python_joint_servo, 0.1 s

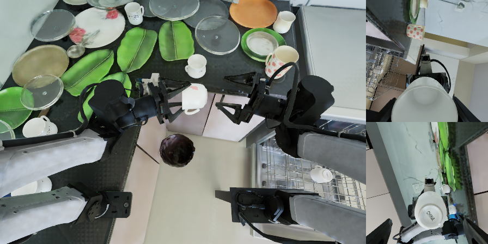R joints 0 83 21 50 -67 94, 290 -102 165, 37 93 -7, -26 3 -96, 91. L joints -26 85 23 54 39 -96, 284 2 163, 42 -90 -10, 22 -1 97, 72. Camera 54 -3 553, 36 2 -93, 2 -100 -1
right.servo_j([0.008, 1.443, 0.365, 0.871, -1.171, 1.645])
right.gripper.move(0.091)
left.servo_j([-0.453, 1.483, 0.401, 0.941, 0.685, -1.684])
left.gripper.move(0.072)

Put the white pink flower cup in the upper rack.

right.servo_j([0.022, 1.413, 0.368, 0.856, -1.167, 1.658])
left.servo_j([-0.455, 1.481, 0.407, 0.941, 0.681, -1.683])
left.gripper.move(0.067)
